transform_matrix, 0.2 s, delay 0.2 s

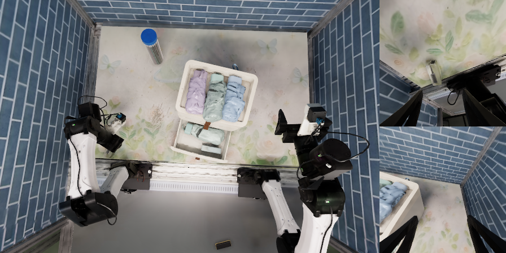R 247 -301 356, 91 -2 -41, 6 -98 17, 88. L 135 368 117, -15 4 -99, -48 -88 4, 70. Camera 124 24 926, 11 1 -99, 5 -100 -1
right matrix: 0.404 0.062 0.912 0.247 0.185 -0.983 -0.015 -0.301 0.896 0.174 -0.409 0.356; gripper: 0.088
left matrix: 0.865 -0.478 -0.152 0.135 -0.478 -0.877 0.038 0.368 -0.152 0.040 -0.988 0.117; gripper: 0.070

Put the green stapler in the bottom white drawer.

right matrix: 0.405 0.062 0.912 0.247 0.186 -0.982 -0.015 -0.301 0.895 0.176 -0.409 0.356
left matrix: 0.893 -0.429 -0.135 0.134 -0.426 -0.903 0.054 0.394 -0.145 0.009 -0.989 0.111; gripper: 0.071
